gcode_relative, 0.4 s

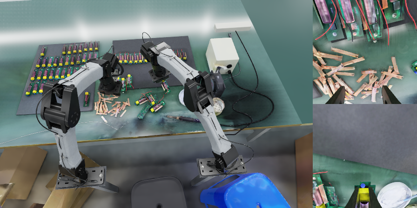R 442 -85 84, 16 -15 -97, 31 -93 20, 15. L 387 169 67, 9 -3 -100, -25 -97 1, 53. Camera -134 -18 870, 48 -3 -87, -8 -100 -1

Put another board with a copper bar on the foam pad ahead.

T1 G91 G1 X21.7 Y-25.0 Z-0.5 A1.8 B-1.4 C-2.4 S0.0
T2 G91 G1 X-12.3 Y-45.0 Z2.5 A-0.3 B-0.2 C-6.3 S53.9
